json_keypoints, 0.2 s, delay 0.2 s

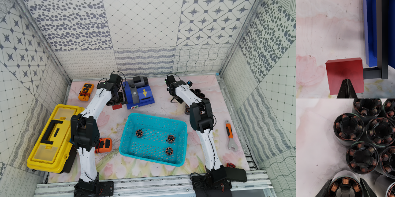R 532 -240 26, 30 -45 -84, -82 -58 1, 43. L 466 198 115, 29 5 -96, 13 -99 -1, 2. Camera -108 22 995, 56 -2 -83, -6 -100 -1
{"right": {"points": [496.2, -186.9, 126.9, 558.0, -222.1, 25.2, 506.3, -258.5, 26.0]}, "left": {"points": [430.8, 192.1, 229.2, 467.2, 186.8, 114.5, 464.3, 208.7, 114.7]}}

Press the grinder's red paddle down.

{"right": {"points": [497.0, -190.0, 125.8, 553.6, -229.4, 24.2, 511.0, -259.2, 25.3]}, "left": {"points": [430.8, 192.1, 229.3, 467.2, 186.9, 114.6, 464.4, 208.6, 114.8]}}
